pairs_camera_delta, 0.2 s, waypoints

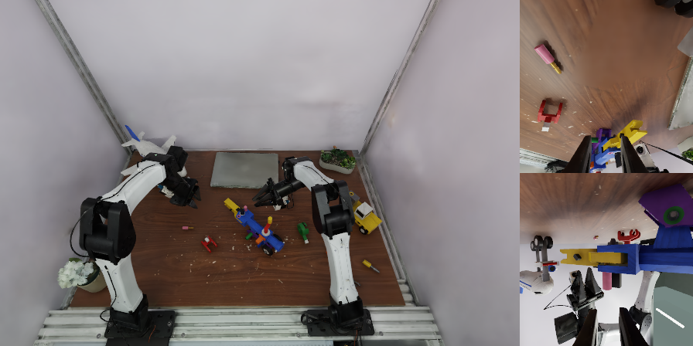R -11 107 920, -88 45 10, 31 73 -61, 21. L -237 110 915, 31 57 76, 30 -82 48, 29. Camera 896, 1 -63 -78

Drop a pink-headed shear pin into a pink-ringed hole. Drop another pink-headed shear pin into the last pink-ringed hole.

R: position x=+2 y=-1 z=+1 rotation rx=+0.1 ry=+0.3 rz=+0.3 grip=+1 | L: position x=-25 y=+15 z=+2 rotation rx=+0.4 ry=-0.1 rz=-3.1 grip=+3
